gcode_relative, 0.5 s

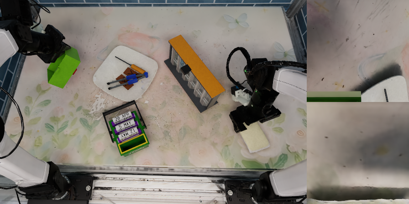R 216 -306 26, -24 -9 -97, 38 -92 -1, 91. L 448 325 131, 50 -24 -84, 58 -62 52, 3. Camera 14 -2 709, 38 3 -93, 3 -100 -3

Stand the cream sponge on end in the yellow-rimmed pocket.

T1 G91 G1 X-2.4 Y0.4 Z-3.7 A-0.1 B0.5 C-0.2 S91.8
T2 G91 G1 X15.3 Y-39.5 Z18.7 A-18.7 B7.3 C2.5 S0.0
